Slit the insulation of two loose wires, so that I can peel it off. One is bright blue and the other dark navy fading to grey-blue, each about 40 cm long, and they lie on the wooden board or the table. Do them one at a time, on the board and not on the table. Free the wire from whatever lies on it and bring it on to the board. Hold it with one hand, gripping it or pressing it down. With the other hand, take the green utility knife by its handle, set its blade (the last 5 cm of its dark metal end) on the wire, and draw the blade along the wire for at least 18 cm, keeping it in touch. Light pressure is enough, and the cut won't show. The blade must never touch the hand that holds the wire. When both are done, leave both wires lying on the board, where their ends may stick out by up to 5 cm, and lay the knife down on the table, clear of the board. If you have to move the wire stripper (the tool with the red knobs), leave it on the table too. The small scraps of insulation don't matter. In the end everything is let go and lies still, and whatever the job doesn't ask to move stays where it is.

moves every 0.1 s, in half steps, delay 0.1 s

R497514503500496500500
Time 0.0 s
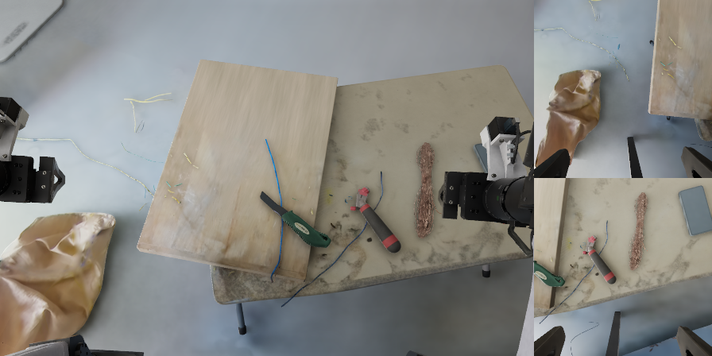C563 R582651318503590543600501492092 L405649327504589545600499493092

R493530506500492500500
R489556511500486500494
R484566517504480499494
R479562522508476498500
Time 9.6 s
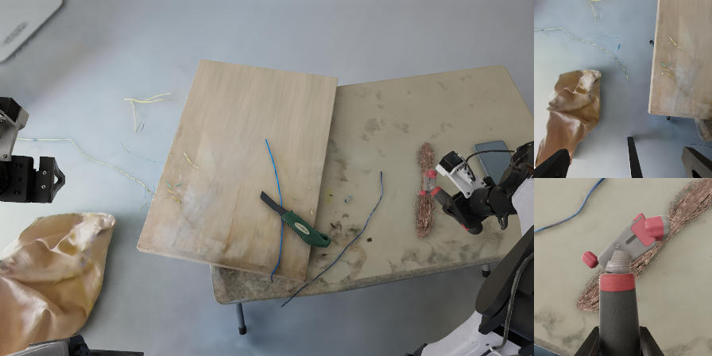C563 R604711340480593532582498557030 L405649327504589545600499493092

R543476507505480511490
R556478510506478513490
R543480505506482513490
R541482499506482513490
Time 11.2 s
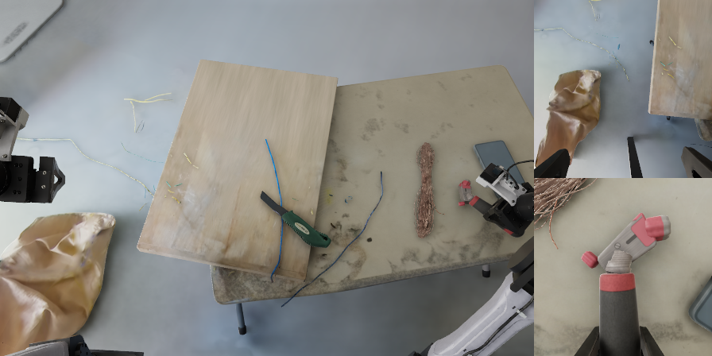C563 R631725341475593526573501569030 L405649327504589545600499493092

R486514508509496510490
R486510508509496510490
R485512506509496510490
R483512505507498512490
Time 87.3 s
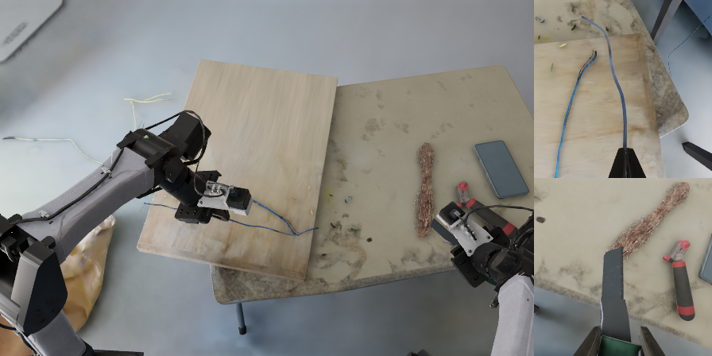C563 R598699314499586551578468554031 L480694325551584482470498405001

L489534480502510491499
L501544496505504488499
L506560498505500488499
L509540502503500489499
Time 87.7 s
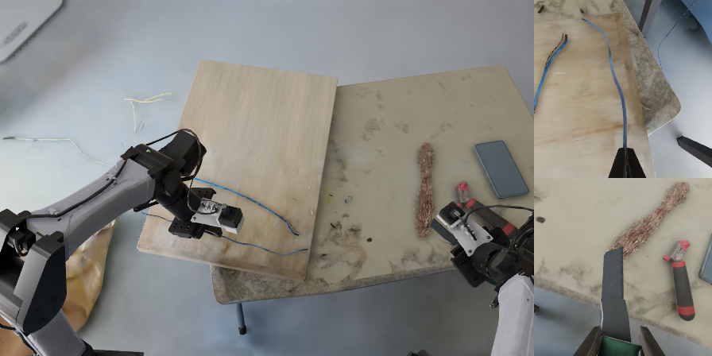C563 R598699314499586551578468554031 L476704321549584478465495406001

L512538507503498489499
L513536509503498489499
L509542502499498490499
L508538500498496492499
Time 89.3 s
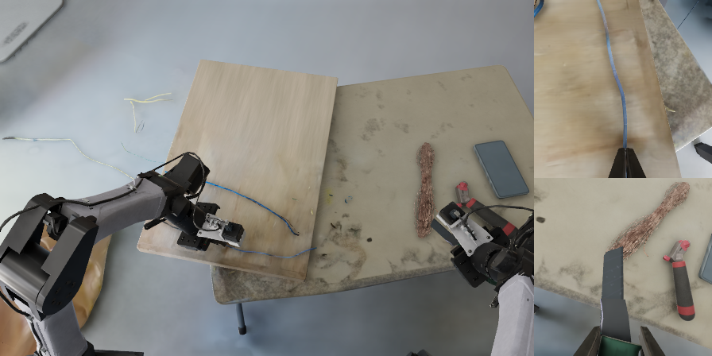C563 R598699314499586551578468554031 L477723322551584482465501406001

L502494491493496496499
L504494491493496496499
L502496491493498496499
L500496494495498497499
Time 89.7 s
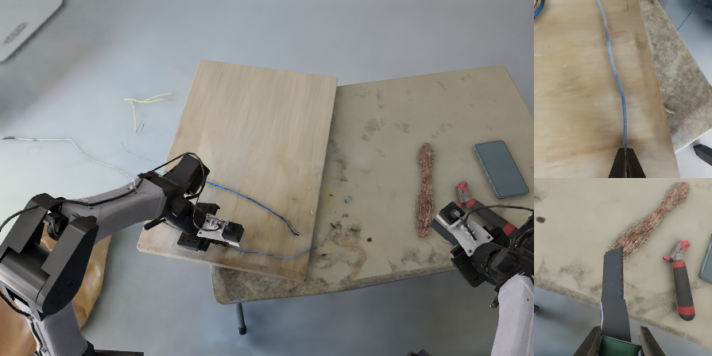C563 R598699314499586551578468554031 L477722322552583481466500406001

L501496496
L499498496
hold
hold
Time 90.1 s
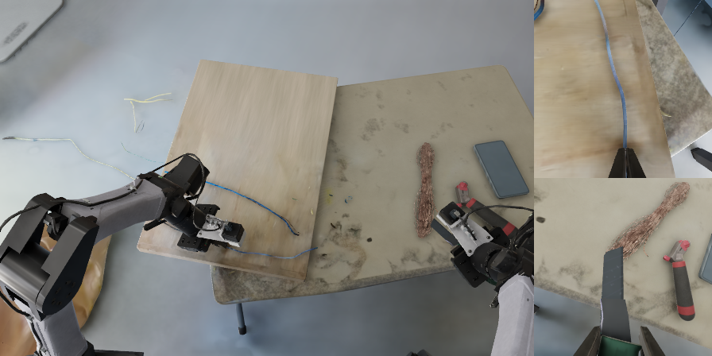C563 R598699314499586551578468554031 L477722321553582480466499406001

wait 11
R485498498500498500490 L498494501500500500514
R470496496 L498490501500500500507
R442496491500494500490 L500490500500500500521
R420500486498494501490 L500490500500500500516
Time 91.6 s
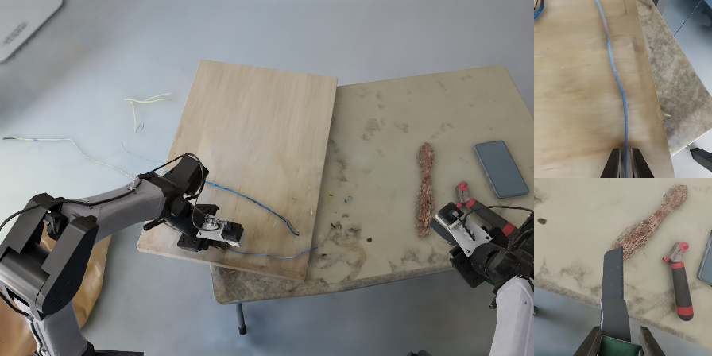C563 R596698314500585553577467554031 L477722321553582480467498406012

R414504481497496503490 L500490500500502500511
R416508479495498503490 L500480500
R420508478495502503490 L500470500
R418510478494502502490 L502458501
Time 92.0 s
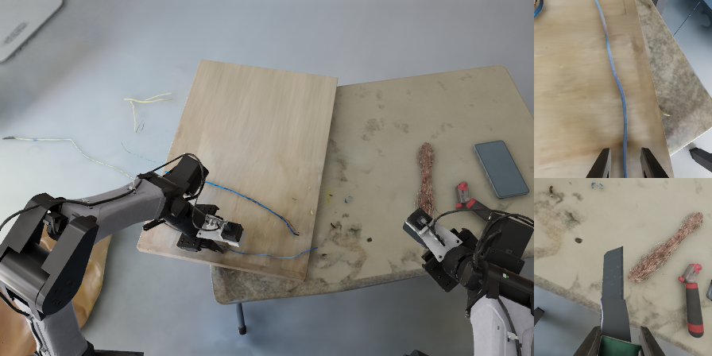C563 R581697312496584554572466560031 L477722321553582479467498406025

R444508484494506502490 L503458505
R448508485494508502490 L496448509
R444508484494508500490 L487440512
R427508482496504499490 L480430511
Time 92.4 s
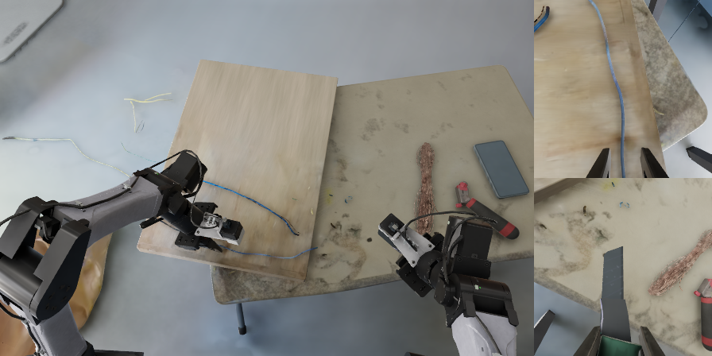C563 R568697310493585552570467563031 L476718321553582479467497405025

R448506485496506499490 L486440510
R455506487498512499490 L468456511500508500500
R449506489498512499490 L448472514497508503500
R430504486499506498490 L429478521497508503500
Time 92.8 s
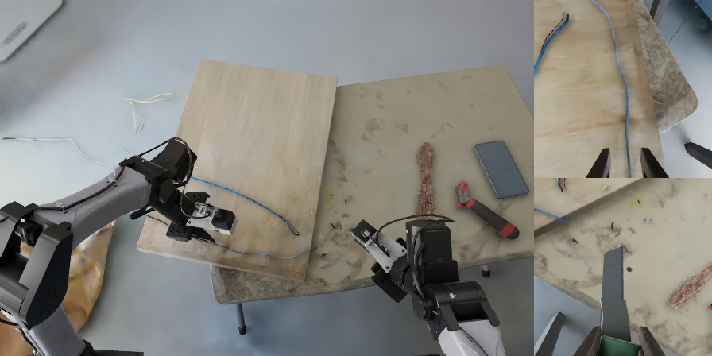C563 R556697307490586551567468567031 L472711324553582481469498405025

R452504492499510498490 L445484513497510503500
R458504497499512498490 L444494509495514503500
R450500499501512496490 L439502510493516506500
R429496498503506497490 L420508519491514506500
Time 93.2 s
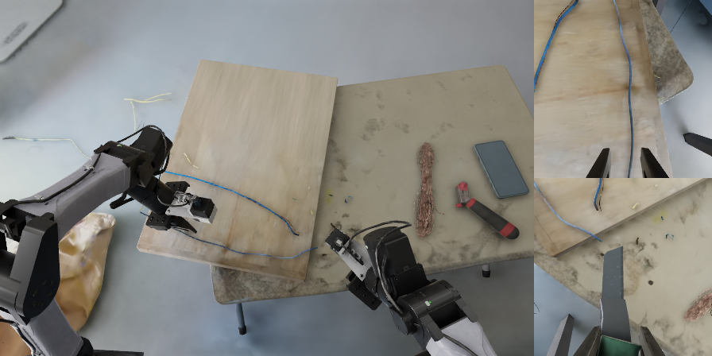C563 R545699304487586549564470570031 L462708328553583481469498405025

R444488507508508498490 L435512511491512506500
R444478515511512501490 L433512505490514509500
R434472518513512503490 L431512504490516511500
R413472517514506505490 L417514514490516511500
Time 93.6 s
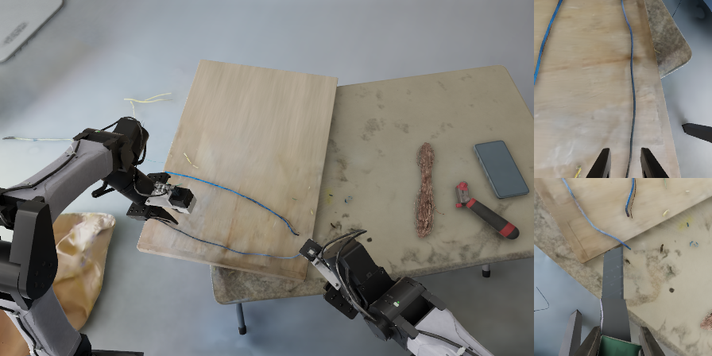C563 R535701300488589545561471574031 L452708333553583480468497405025

R432476518514508505490 L429516506490514511500
R431476520514510507490 L443528497492514508500
R422474519514508507490 L454536492496516507500
R403474516514504507490 L453546496497514505500
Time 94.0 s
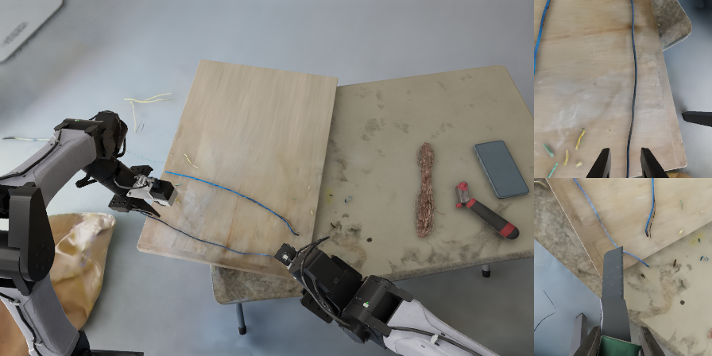C563 R524701298488589544559470575031 L442709337551584480467497406025

R422476517514504507490 L459542494495512505500
R424478516514506507490 L473546493497510505500
R419478515514504507490 L487546491501510504500
R402480512512502507490 L492550492503510503500
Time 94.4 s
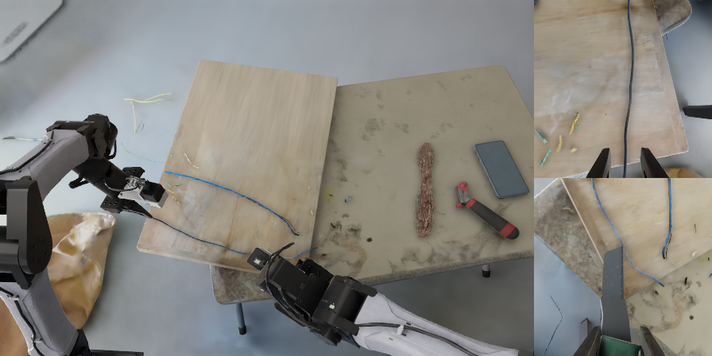C563 R513701297487589544556470577031 L437713337551584479466498406025

R421482513512502507490 L491542496503508503500
R425482514512504507490 L492532502503508503500
R431482512512504507490 L492526502501508504500
R428482511512502505490 L493524498499508504500
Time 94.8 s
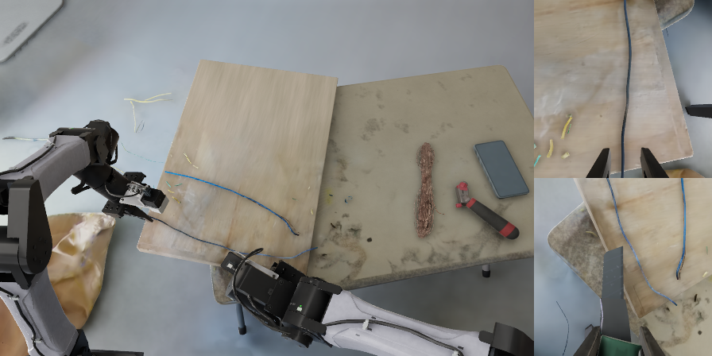C563 R502700296485589544554470578031 L437716337551584481465500406025

R437486511512502505490 L493522496499506504500
R447486512512504505490 L493522496497506505500
R456488512511504503490 L493520496497506505500
R460486513511504503490 L495516497
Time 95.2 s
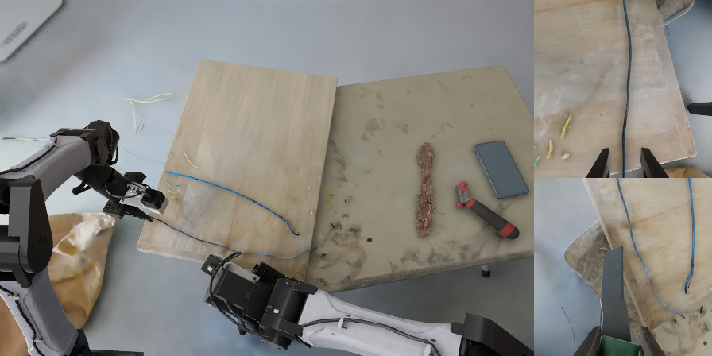C563 R494700295484588544553470579031 L437717337550584480463500407025

R462486512511504503490 L498506499
R466488513511504503490
R468490511509504504490
R468492511509504502490
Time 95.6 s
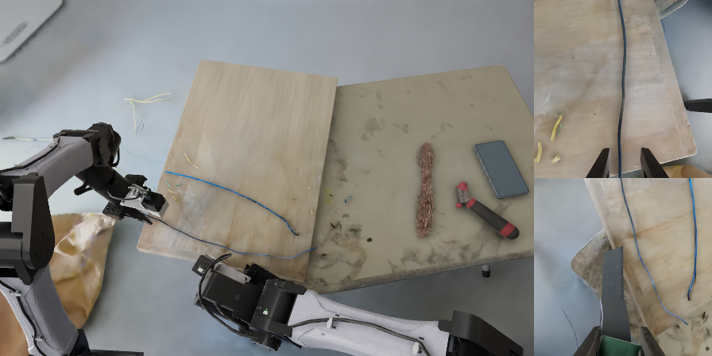C563 R490699295483588544553470579031 L436719336549585478462498408025

R470490510509504502490
R474490511511502501490
R482492511511504501490
R487492512511504501490
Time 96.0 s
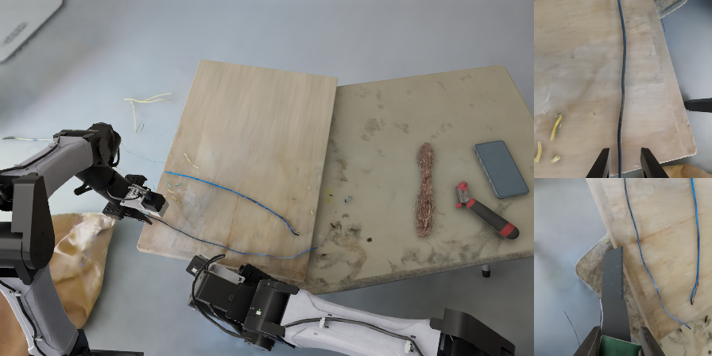C563 R488699295482588544553471580031 L436719336549585478462498408025

R487492512509504502490
R487492512509504502490
R487492512509504502490
R488494509507502502490
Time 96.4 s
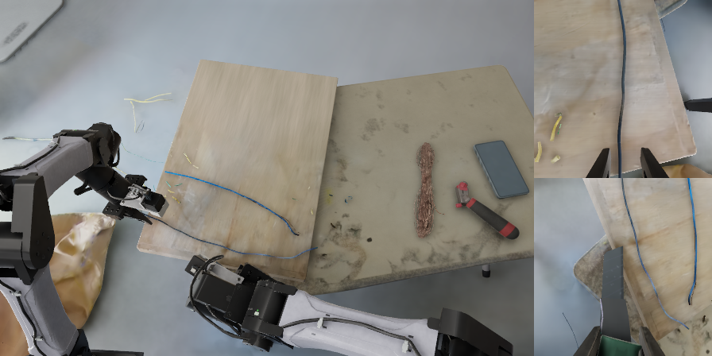C563 R488699295483587546553469579031 L436719336549585478462498408025

R491496506
R495496503
R496498501
hold
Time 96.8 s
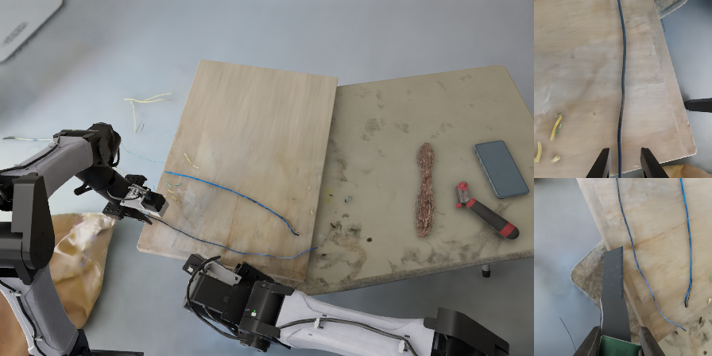C563 R487699296483586549554467577031 L436719336549585478462498408025

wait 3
L502504506
L502510508
L503516510
L503522510
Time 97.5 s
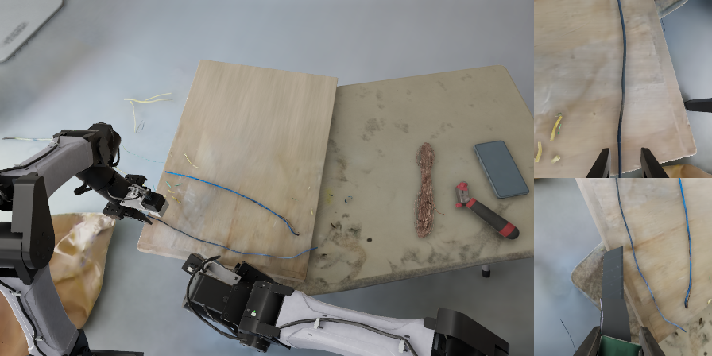C563 R486698296482585549554467577031 L436719337549585478462498408025

L503528510
L502528508
L501528504
L501528502
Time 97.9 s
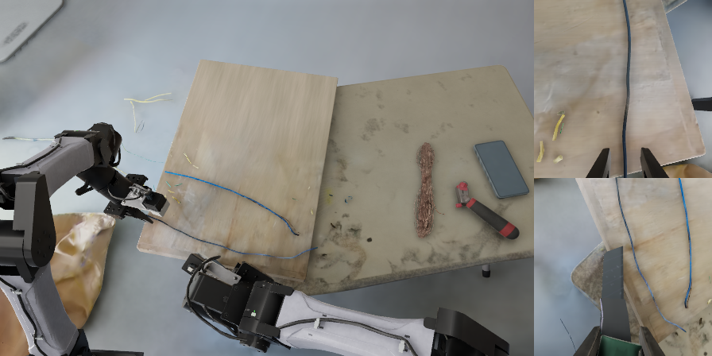C563 R486698296482585549554467577031 L436720338549585480462500408025

L500526500
L501524498
L501522496
L500520494
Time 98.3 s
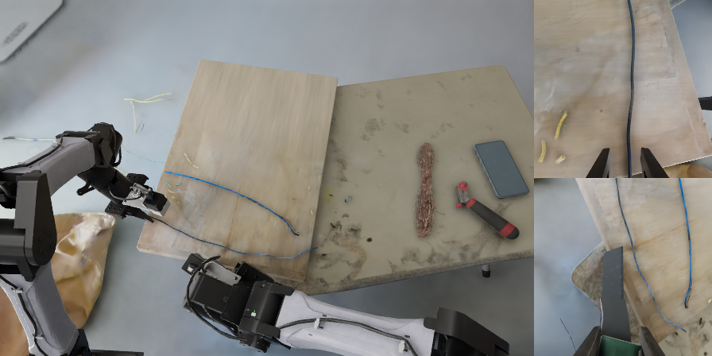C563 R486698296482585549554467577031 L436721339549585481462501408025

L500520494494498500500
L500520494494498500500
L500516494
L500510494
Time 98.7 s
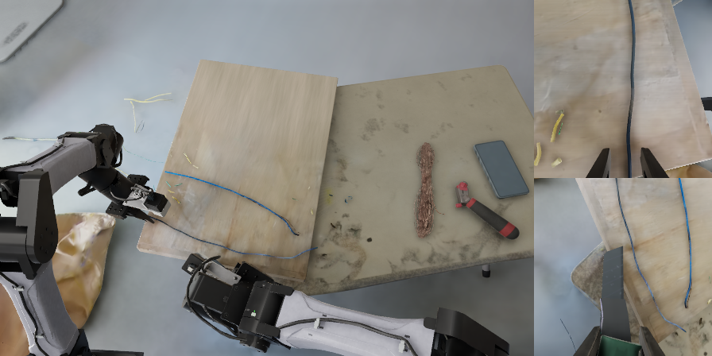C563 R486698296482585549554467577031 L436723339549585480462500408025

L501504496
L501502496
hold
hold
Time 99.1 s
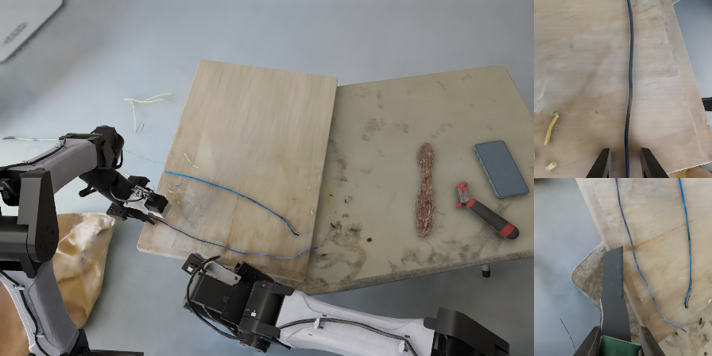C563 R486698296482585549554467577031 L436724338549585479462499408025

L501500498499498498475
L501500498499500498475
L501500496498500501491
hold
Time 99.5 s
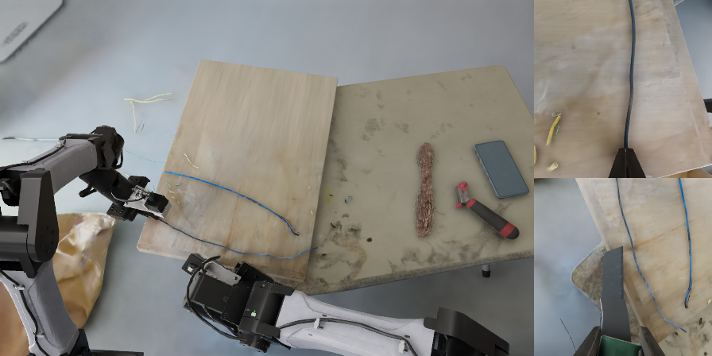C563 R486698296482585549554467577031 L436724338549585480462500407001

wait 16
R491506513
R483514523
R466526544501500504490
R450528559502500508490
R442526571505500509490
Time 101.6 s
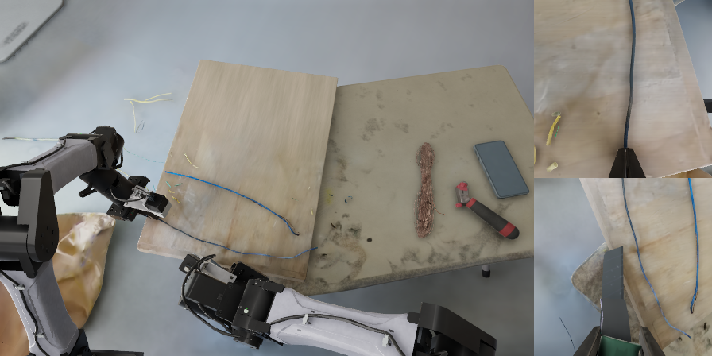C563 R484703298484587547553467578031 L436724338549585480462500407001

R440520570505500511490
R446516562505498511490
R454512554505498511490
R461508548505498509490
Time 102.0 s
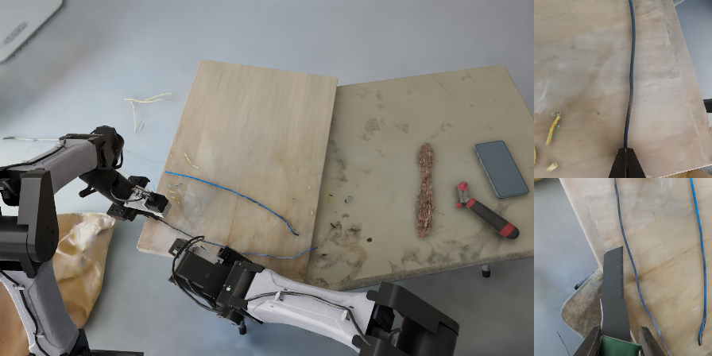C563 R477709307482586548554468578031 L436724338549585479462499407001

R466504542505498509490
R472502536504498507490
R478500533504500507490
R479500530503500505490
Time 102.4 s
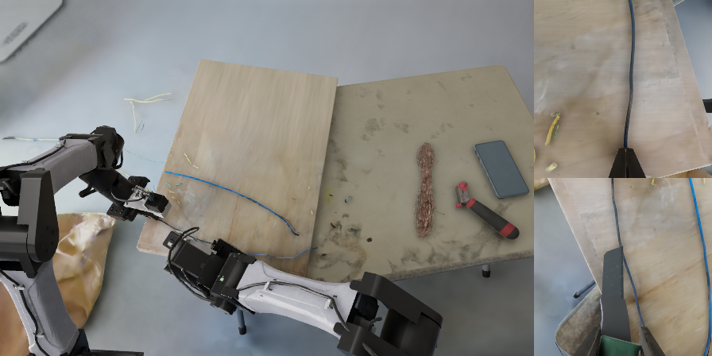C563 R473711311480585548554468578031 L436724338549585479462499407001

R481500530503500505490
R481500530503500505490
R483500529503502505490
R484498527503502505490
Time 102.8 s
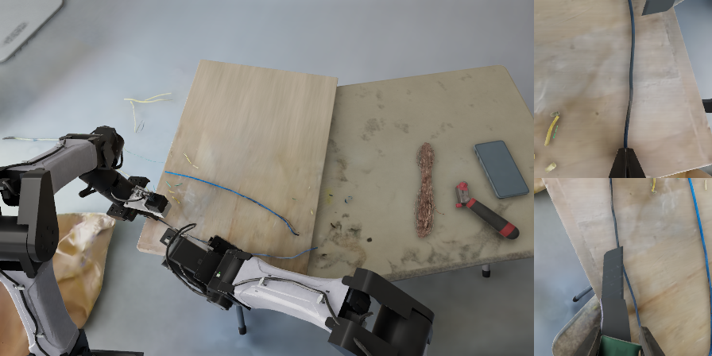C563 R471712313479585549554468578031 L436724338549585479462499407001

R487496522
R493494519
R494494518
R494494518
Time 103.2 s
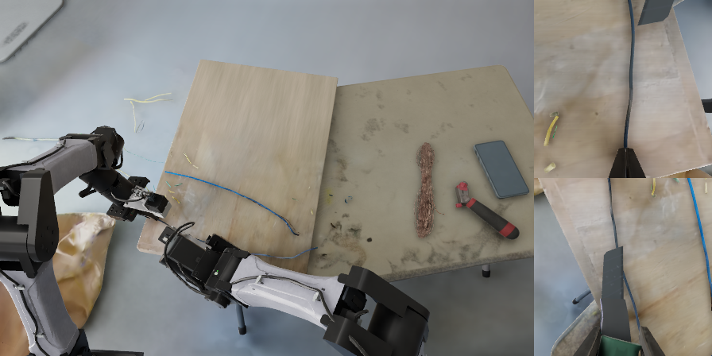C563 R470713314479585549554468578031 L436724338549584479462499407001

R494494518
R496496516
R496496509
R497498503
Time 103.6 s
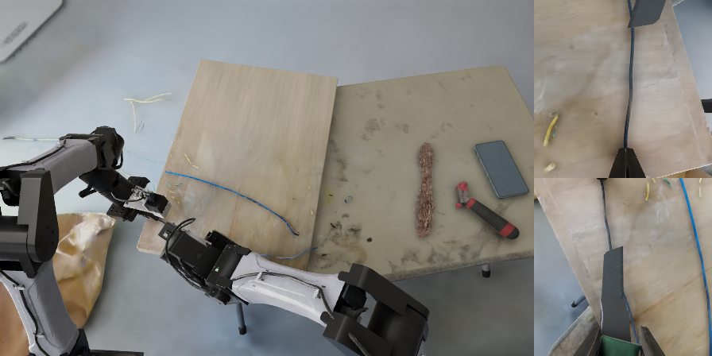C563 R470712316478584550555468577031 L436724338549584479462499407001

hold
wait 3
R500510500499500498490
R501518502497500497490
R501522502
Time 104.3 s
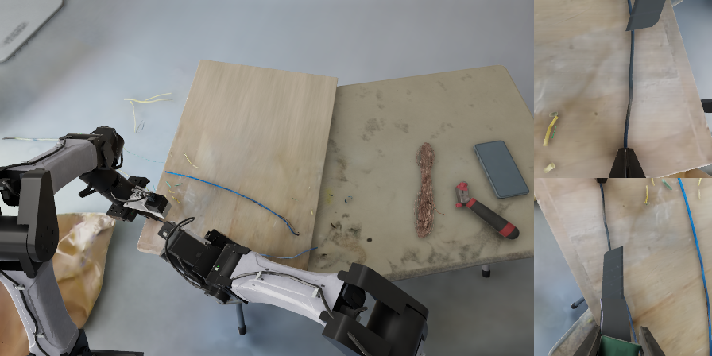C563 R469712316478584550555468577031 L436724338549584479462499407001

R501520502497500497490
R501518502499500496490
R501512502
R501514502499500496490
